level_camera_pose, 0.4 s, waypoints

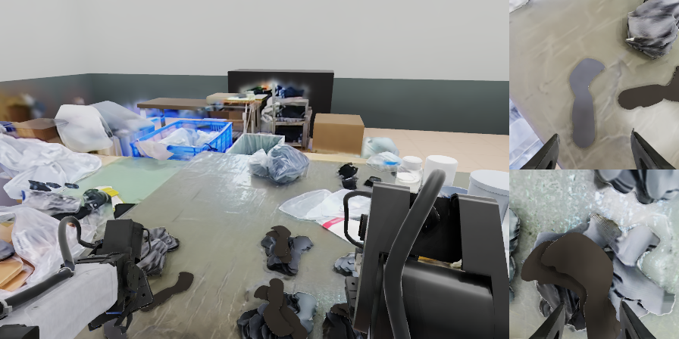R 222 497 440, 2 98 20, 100 0 -8, 48. L -271 472 455, -35 76 54, 83 -2 56, 66. Camera 560, 0 37 93, 100 0 0
R556624360502598520600500492048 L432618364465576554583498556066

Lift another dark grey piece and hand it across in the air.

R555624360501598520600500492049 L431628361467581548584501555067
